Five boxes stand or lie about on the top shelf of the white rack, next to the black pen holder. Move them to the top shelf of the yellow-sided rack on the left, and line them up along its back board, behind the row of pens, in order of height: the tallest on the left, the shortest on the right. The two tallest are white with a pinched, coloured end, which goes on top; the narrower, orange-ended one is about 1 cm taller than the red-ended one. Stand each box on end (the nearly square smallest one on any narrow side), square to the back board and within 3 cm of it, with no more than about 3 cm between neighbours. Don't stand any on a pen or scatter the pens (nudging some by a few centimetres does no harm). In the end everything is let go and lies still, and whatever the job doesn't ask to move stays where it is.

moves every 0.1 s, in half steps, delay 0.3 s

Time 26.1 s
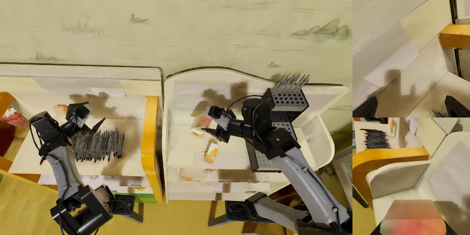C558 R526647337425549544534471590054 L423659355553523582568546443091

R353434497541434508490 L612460434486540522500
R371458495535442509490 L595468444486534520500
R385472494529448509490 L582474456486530518500
R411482493523458508490 L566496475485524514500
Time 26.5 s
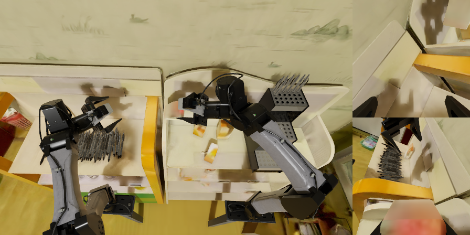C558 R500635340412542524503454589054 L446644347569527567545557432091

R425482495517468508490 L557510486485518510500
R457480490513478507490 L533526493482508506500
R478478484509486505490 L514530497482500504500
R492476483505490506490 L500528496484494504500
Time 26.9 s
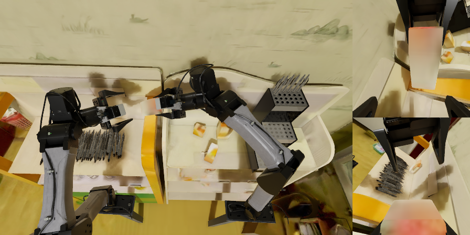C558 R482634342408539508484445582054 L461632341579530554525565428091

R496474484505492506490 L498526496484494504500
R496474484505492506490 L498526496484494502500
R496474484505492506490 L498526496484496502500
R496474484505492506490 L500526496484496502500
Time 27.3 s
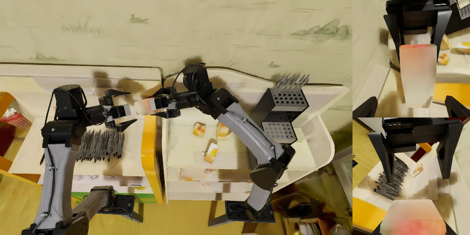C558 R478635343408538505480442579053 L464633341580531550521565427091

R497474486503494506490 L499526494484496502500
R497474486503494506490 L499526494484496502500
R497474486503494506490 L500526496484496502500
R497474486503494506490 L500526496484496502500
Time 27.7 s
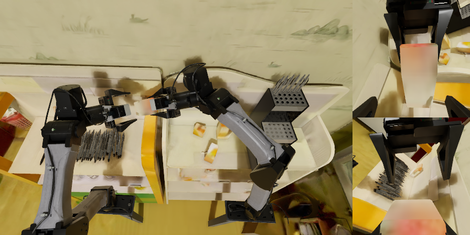C558 R478635343408538504480442579053 L464633342580531551521565427091

R497474486503494506490 L500526496484496502500
R497474486503494506490 L500526496484496502500
R497474486503494506490 L498526496484496502500
R497474486503494506490 L500524496484496502500
R497478486502494504490 L500518496488498499500
R497486490 L500514496490498499500
R497496494 L500512496492498499500
R498506498 L500512496492498499500
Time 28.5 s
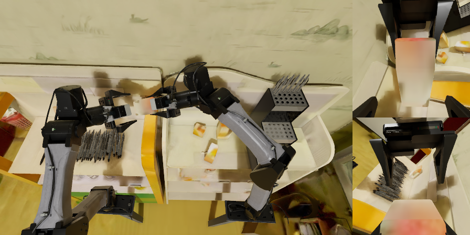C558 R478633342407536504480441578053 L464634341579534551521563425091

R498508500 L500512498492498499500
R498508500 L500512498492498499500
R498508500 L500512498492498499500
R496508500 L500512498492498499500
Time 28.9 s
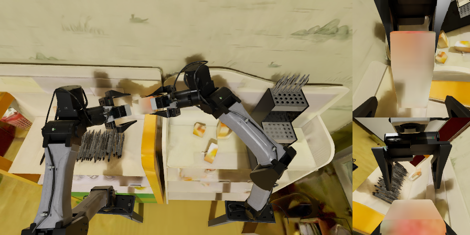C558 R478631341406535503480440578053 L464635341579534551521562425091

R496508500 L500512498492498499500
R496508500 L500512498492498499500
R498508502 L500510498492500501500
R498508502 L502508498
R498508502 L502506498
R498508502
R498508502
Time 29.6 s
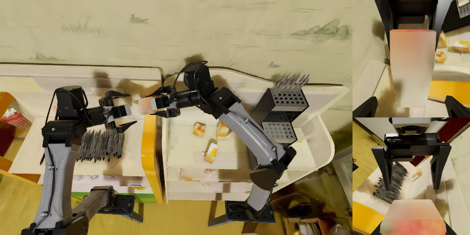C558 R478631341406535502479440578053 L464636341579535550522560423091

R498506502
R498506502
hold
hold
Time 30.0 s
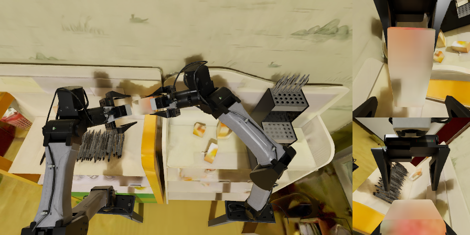C558 R478631341407536502479441578053 L464637341579536549522559422091

hold
hold
hold
hold
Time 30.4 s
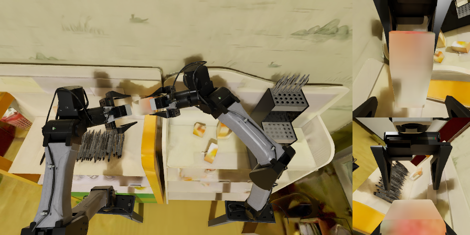C558 R477632341407536502479441578053 L464636341579536549522559422091

L503506506
L507510509500498502500
L515510513
L522506518502496504500
L527508525502494504500
L529510533502492502500
L526514538502490500500
